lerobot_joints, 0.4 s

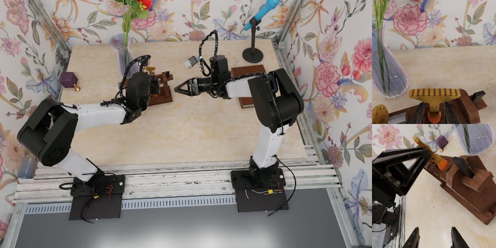R joints 20 106 53 21 -60 18, 345 -17 140, 10 96 -27, 67 -26 -69, 35. L joints -39 91 44 26 -30 -11, 393 97 175, 95 -11 -29, -12 -99 0, 25. Camera -191 -34 829, 47 -1 -88, -4 -100 -1
{"right_j1.pos": 19.8, "right_j2.pos": 105.5, "right_j3.pos": 52.9, "right_j4.pos": 20.6, "right_j5.pos": -60.1, "right_j6.pos": 18.1, "right_grip.pos": 38, "left_j1.pos": -39.2, "left_j2.pos": 90.6, "left_j3.pos": 43.6, "left_j4.pos": 26.2, "left_j5.pos": -30.3, "left_j6.pos": -10.6, "left_grip.pos": 27}

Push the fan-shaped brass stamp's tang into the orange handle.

{"right_j1.pos": 19.8, "right_j2.pos": 105.5, "right_j3.pos": 52.9, "right_j4.pos": 20.6, "right_j5.pos": -60.1, "right_j6.pos": 18.1, "right_grip.pos": 39, "left_j1.pos": -40.1, "left_j2.pos": 88.4, "left_j3.pos": 42.4, "left_j4.pos": 25.3, "left_j5.pos": -31.3, "left_j6.pos": -10.9, "left_grip.pos": 28}
